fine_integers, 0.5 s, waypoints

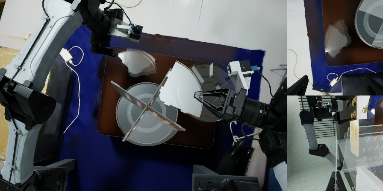R 262 -168 336, 30 94 -18, -9 -16 -98, 3. L 455 63 196, -1 -30 -95, -98 18 -5, 93. Camera 174 -38 835, 16 1 -99, 5 -100 0
26238,-16753,33567,-17268,3062,-1948,347,45503,6290,19629,18559,-22537,3387,9336

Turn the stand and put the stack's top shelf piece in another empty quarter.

26249,-16760,33582,-17271,3053,-1950,0,43995,-1078,8303,18867,-22414,2613,9460
